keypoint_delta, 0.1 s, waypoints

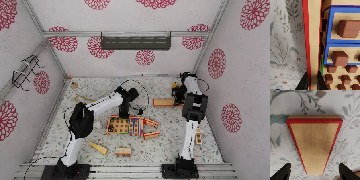R 283 844 589, -26 96 0, -1 0 -100, 86. L -78 823 443, -2 100 1, -5 1 -100, 16. Camera 890, -1 77 63, 100 1 0

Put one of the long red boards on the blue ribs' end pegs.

R500500500499498504500499495 L499502497500499510498500479
